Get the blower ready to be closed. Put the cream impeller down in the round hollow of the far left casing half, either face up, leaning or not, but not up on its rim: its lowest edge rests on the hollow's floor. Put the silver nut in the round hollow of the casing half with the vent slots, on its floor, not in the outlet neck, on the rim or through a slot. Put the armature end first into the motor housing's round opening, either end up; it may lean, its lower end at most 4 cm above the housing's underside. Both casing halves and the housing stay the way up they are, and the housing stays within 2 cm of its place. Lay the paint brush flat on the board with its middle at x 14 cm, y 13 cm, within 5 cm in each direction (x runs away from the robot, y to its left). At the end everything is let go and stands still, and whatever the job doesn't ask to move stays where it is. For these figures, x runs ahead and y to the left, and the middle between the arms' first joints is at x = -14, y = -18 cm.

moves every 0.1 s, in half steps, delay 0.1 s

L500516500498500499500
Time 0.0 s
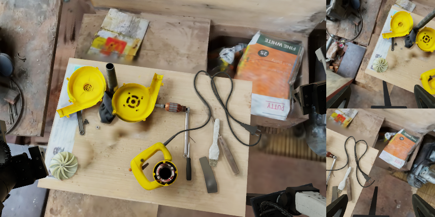C574 R592668311488587547597499526095 L420667270487587549597500525094

L499534502494498498500
L497566503490498498500
L493582506490496498500
L490606509487494499500
L487618512487492499500
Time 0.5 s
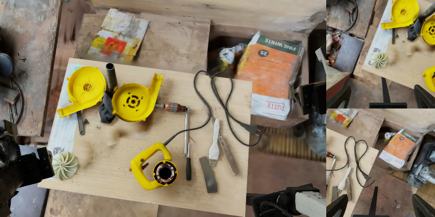C574 R592668311488587547597499526095 L420684269493593537597498525094

L485630516487492499500
L482636519485490501500
L480638524485490501500
L479642526483490500500
L482626525490492503500
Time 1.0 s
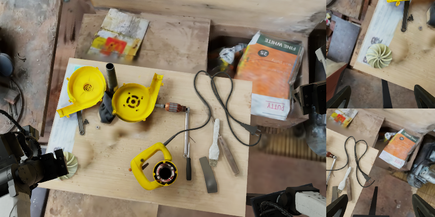C574 R592668311488587547597499526095 L419714268497598520596497529094

L482610523499492504500
L485586522506494507500
L488572521508496507500
L488550521508496507500
L489536517507496505500
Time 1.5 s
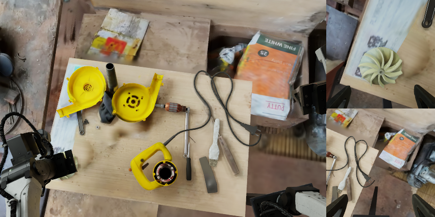C574 R592668311488587547597499526095 L419733269496598517595498530094

L490520515505496504500
L495512509
L497508503
L498506499
L500508496
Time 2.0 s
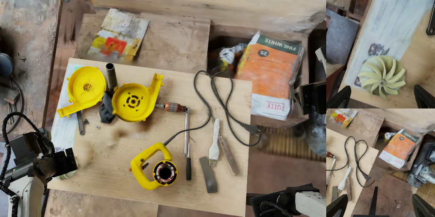C574 R592668311488587547597499526095 L417735271495598520595499530094

L500508496
L500508496
L500508496
L500508496
L500508496
L500506496
L501504496
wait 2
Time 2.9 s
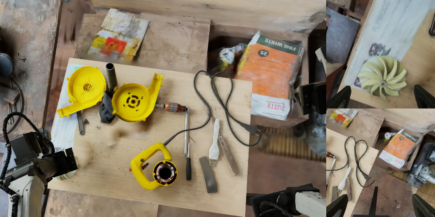C574 R592668311488587547597499526095 L417735271494598519595499532094

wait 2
L501506498
L502512501
L502514501
L501514503
L499514504
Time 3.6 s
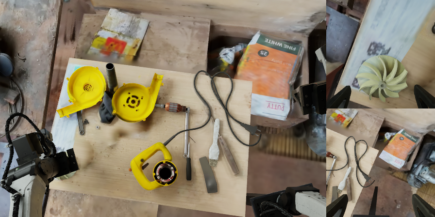C574 R592668311488587547597499526095 L418738271495598518595499532094

L499510504
L499512504
L499512504
L499516504
L499516504
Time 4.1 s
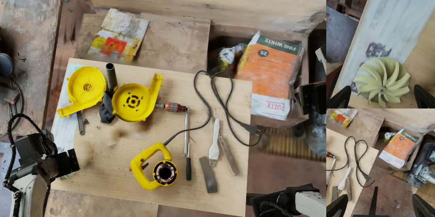C574 R592668311488587547597499526095 L418740271495598518595499532094

L499516504
L498514506
L498510506
L498504506
L499500504
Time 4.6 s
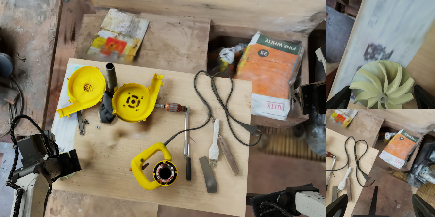C574 R592668311488587547597499526095 L418743271495598518595499532094

hold
hold
L499500502500500500495
L500500500500500500495
L500500500500500500490
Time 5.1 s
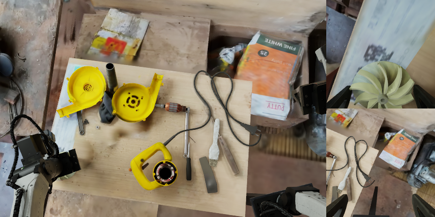C574 R592668311488587547597499526095 L418743271494598519595499532090

L500500500500502500490
L500500500500502500490
L500500500500500500495
L500500500500500500495
L500500500500500500495
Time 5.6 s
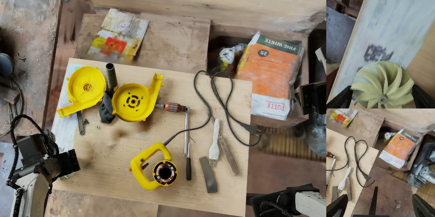C574 R592668311488587547597499526095 L418743271494598519595499532089

L500500500500502500505
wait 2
L500480500
L500460500
L500430504
L501400513
L504396545
L513412561
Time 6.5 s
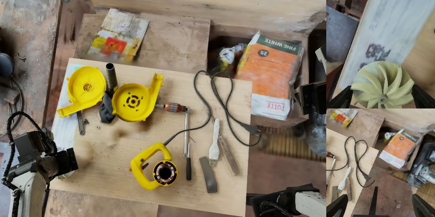C574 R592668311488587547597499526095 L417734274494598520595499531089

L523442590
L528468610494496498500
L532482634493494497500
L530478649494492498500
L528474655498492499500
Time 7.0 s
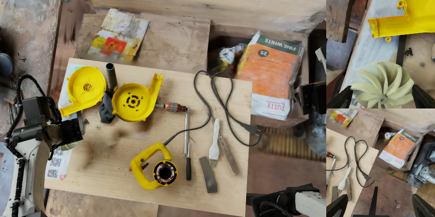C574 R592668311488587547597499526095 L423728300495598520596499528089

L527478652496492499500
L526488632494492498500
L525500613492492499500
L522506581490494498500
L519508563487494499500
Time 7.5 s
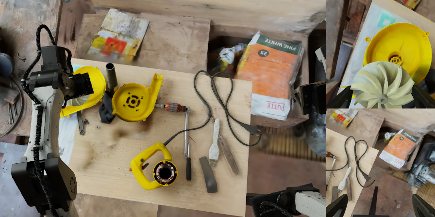C574 R592668311488587547597499526095 L429727334494597525596498529089

L513518533487494499500
L512530509487496499500
L511536483486496499500
L508532486489498500500
L504522491494498500500
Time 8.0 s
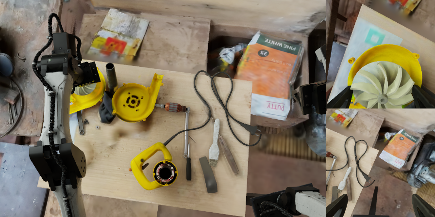C574 R592668311488587547597499526095 L432731340495598521595498531089

L501518492494498500500
L497510497
L498506499
L498506499
L498506499
L498506499
L498506499
L498504499
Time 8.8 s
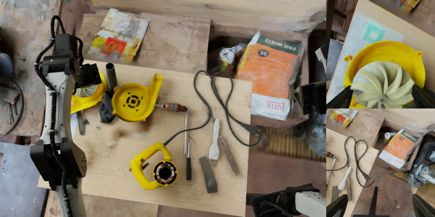C574 R592668311488587547597499526095 L432733339495598519595499531089

hold
hold
hold
hold
L500500500
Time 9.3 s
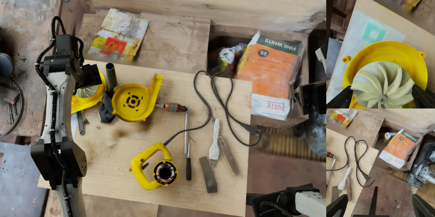C574 R592668311488587547597499526095 L432734339495598518595499532089

L504506500
L505508498
L508514497
L508518497
L506512500
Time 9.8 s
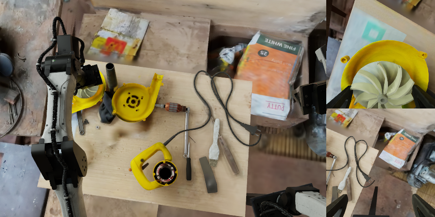C574 R592668311488587547597499526095 L433736338495598517595499532089

L503510503
L502510505
L501516503
L501514503
L502510505
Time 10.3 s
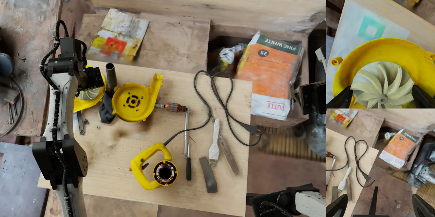C574 R592668311488587547597499526095 L433739338495599516595500532089

L500500500500500500500
L500500500
hold
hold
L500500496
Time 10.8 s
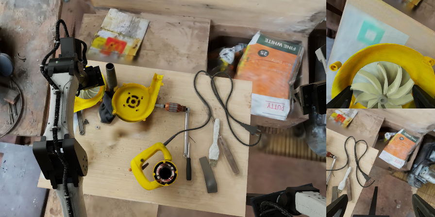C574 R592668311488587547597499526095 L433739339495598518595499532089

L500500494498500499514
L500496496500500500505
L501498496
L501498496
L500498494
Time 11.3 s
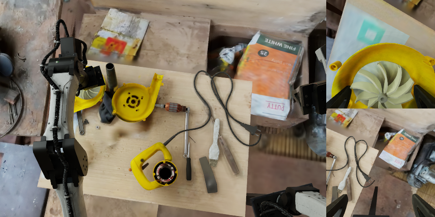C574 R592668311488587547597499526094 L433739339495598517595499532093

L500498494
L500498494
L501498492
L500498494
L500498494
L501498492
L500498494
L500498494
L500498494
L500498494
L500498494
L500498494
L501498492
L501498492
L500498494
L501494496
L501494496
L501494496
L501494496
L501494496
L501494496
L501494496
L499474497
L497454497504500501500
L497430492506502500500
L494408487510502502500
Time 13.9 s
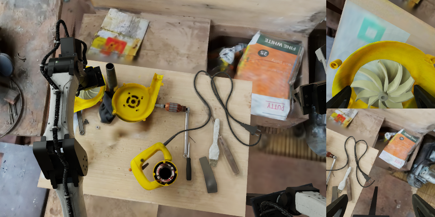C574 R592668311488587547597499526095 L433739338495599516595500532093

L496400466518520503483
L497394447525538503483
L502406422535560505467
L500418427548576504475
L505440431548586497476
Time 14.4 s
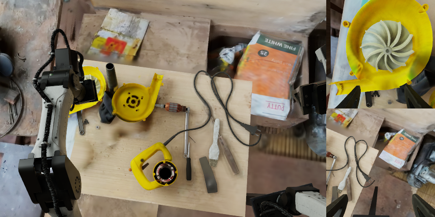C574 R592668311488587547597499526095 L434729319496598518599501513053

L512452447547594495488
L521462461546598492485
L531474454540600490490
L533478459536592490488
L532478467534584490493
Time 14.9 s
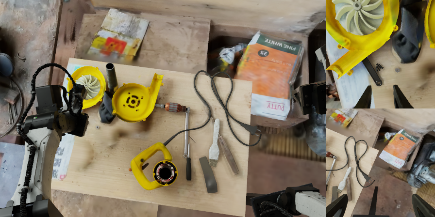C574 R592668311488587547597499526095 L435728302514595528593497464029

L532488484531566491494
L533498491529552492500
L531516508524536492500
L531524520522524493500
L526518532522516493500
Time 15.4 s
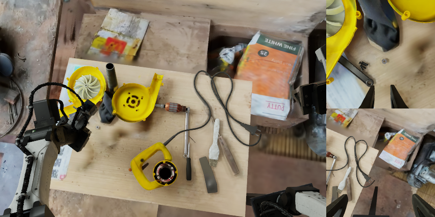C574 R592668311488587547597499526095 L438733297524593529581498441024

L523520530517512494500
L522516521514512492500
L519508516510510491500
L517502511510510491500
L518500509510510491500
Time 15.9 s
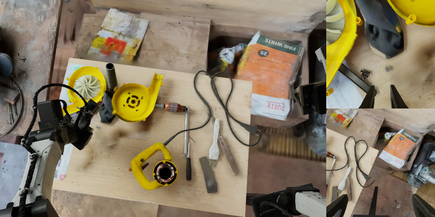C574 R592668311488587547597499526095 L439736300523592533580501440024

L518498509508510490500
L519500507508510490500
L519500505508510490500
L519500505507510492500
L518500505507510492500
L518500505505510491500
L518500505505510491500
L518500505505510491500
L518500505507510492500
L518498505507510492500
L516500504505508491500
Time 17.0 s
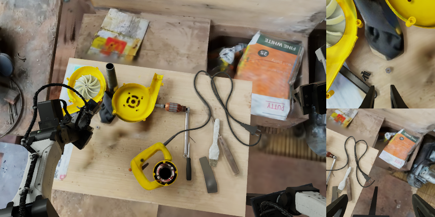C574 R592668311488587547597499526095 L439736301524591534579501439024

L516500504505508491500
L514500503505506493500
L514500503505506493500
L512500502505506493500
L512500502505506493500
L512500502505506493500
L512500502505506493500
L512500502505506493500
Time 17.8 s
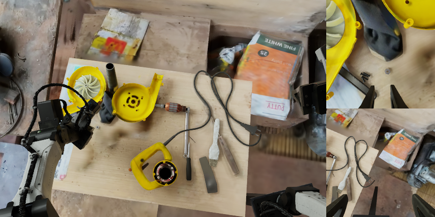C574 R592668311488587547597499526095 L440736301526590534579501438024

L510500502504506495500
L506500502
hold
hold
hold
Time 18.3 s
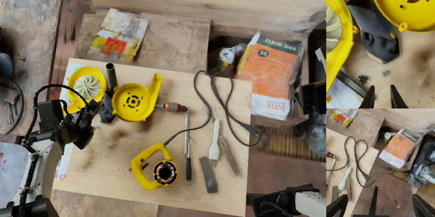C574 R592668311488587547597499526095 L441735301528589535577500437024

L504506501
L506512500
L506510500
L509512499
L510512502
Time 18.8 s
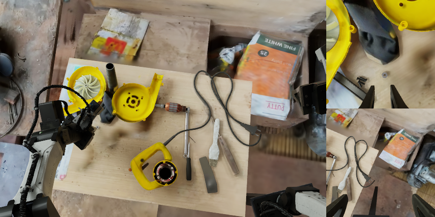C574 R592668311488587547597499526094 L442737301529589535577500436024

L510510502
L510512502
L509512504
L506510502
L506512502
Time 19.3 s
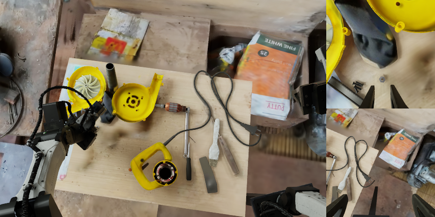C574 R592668311488587547597499526094 L444739301529589535576501435024

L506512502
L507512505
L507512505498494499500
L504510506498494499500
L502510505498492499500
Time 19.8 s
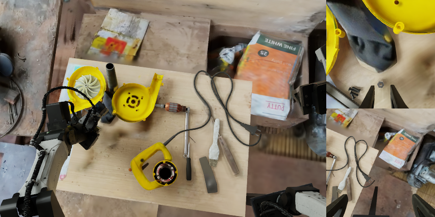C574 R592668311488587547597499526094 L445741302530589535575501434024

L500510504498494499500
L501510503498494499500
L502510501498494499500
L500508500498494499500
L500506500498494499500
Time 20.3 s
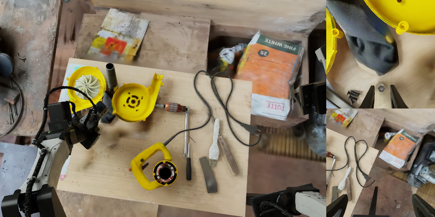C574 R592668311488587547597499526094 L445743302530589535576501434024

L500504500498494499500
L500502500498494499500
L501502498498494499500
L500502500498494499500
L501502498498494499495
L500502500498494499495
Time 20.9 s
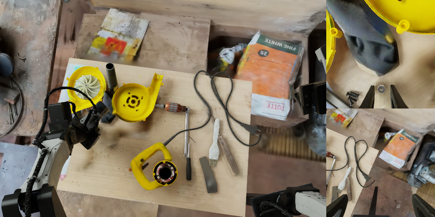C574 R592668311488587547597499526094 L445743302530589535576501434021

L500502500498494499492
L500500500498494499492
L500502500498494499493
L501502498497494501495
L500502500498494499495
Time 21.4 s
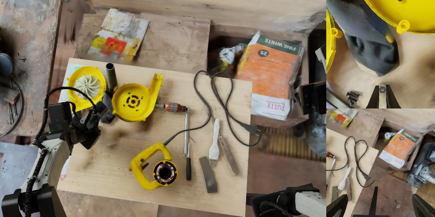C574 R592668311488587547597499526094 L445743302530589535575501434010

L501502498498494499495
L501502498497494501495
L501502498496494500495
L498482493496494500506
L495464490496492500500
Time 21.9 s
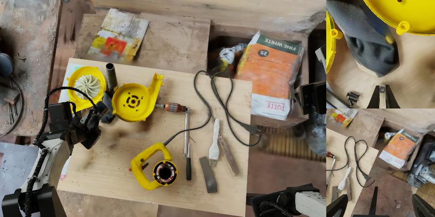C574 R592668311488587547597499526094 L445743303530589536575501434009

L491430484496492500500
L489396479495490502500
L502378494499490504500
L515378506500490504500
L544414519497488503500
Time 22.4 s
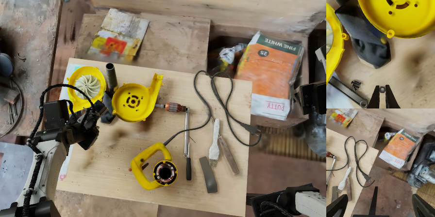C574 R592668311488587547597499526094 L446731302530588536576501435009

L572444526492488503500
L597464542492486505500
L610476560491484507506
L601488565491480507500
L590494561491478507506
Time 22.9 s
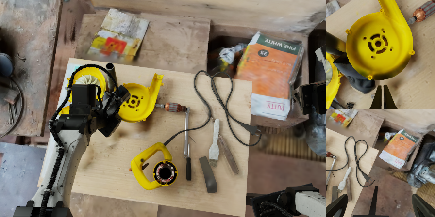C574 R592668311488587547597499526094 L469724311531589533573499432002

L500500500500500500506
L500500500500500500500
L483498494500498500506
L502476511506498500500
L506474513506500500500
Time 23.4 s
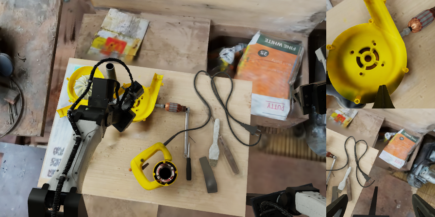C574 R592668311488587547597499526094 L473728312531590529574496433000

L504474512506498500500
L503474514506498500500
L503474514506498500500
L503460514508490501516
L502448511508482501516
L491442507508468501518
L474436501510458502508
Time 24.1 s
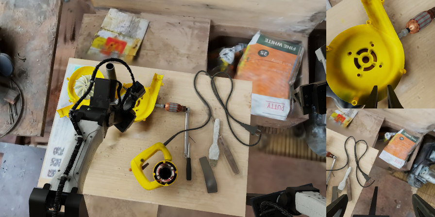C574 R592668311488587547597499526094 L475728311531591529576494435019

L442438488514442503500
L419450475513432505500
L403464469513424505500
L387468476515416506500
L393472482517418506500
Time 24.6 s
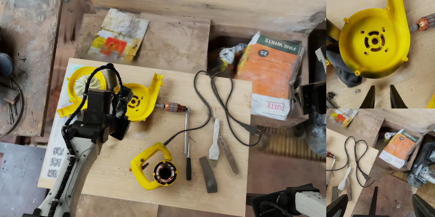C574 R592668311488587547597499526094 L465725303520591537592495462022

L407470492519424507500
L426486502519440507500
L438502506517454506500
L450518513515468506500
L460524519515476506500
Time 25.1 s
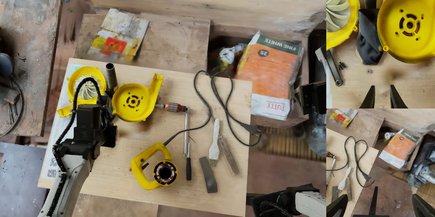C574 R592668311488587547597499526094 L455730298508591541599497489022

L470516527517482506500
L473516526514484508500
L474506522512484507500
L475494520510486506500
L474488518510486506500
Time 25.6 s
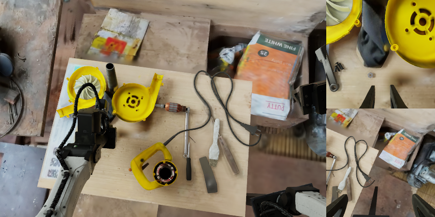C574 R592668311488587547597499526094 L454734299507589545600497491022

L475488516508486507500
L475490514508486507500
L474490511506486507500
L474490511506486507500
L474492511506486507500
L475492510506486507500
L475492510506486507500
L475492510506486507500
L475492510506486507500
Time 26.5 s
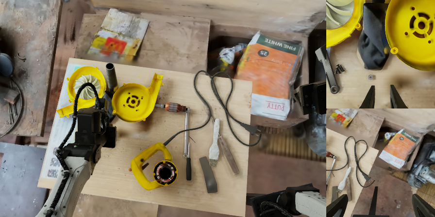C574 R592668311488587547597499526094 L455734300507588546600497491022

L475490510506486507500
L475492510506486507500
L475492510506486507500
L475492510506486507500
L475490510503486508500
L475490510503486508500
L477490508504488506500
L479490509504490506500
L482490508504490506500
L482490508504490506500
L482490508505490504500
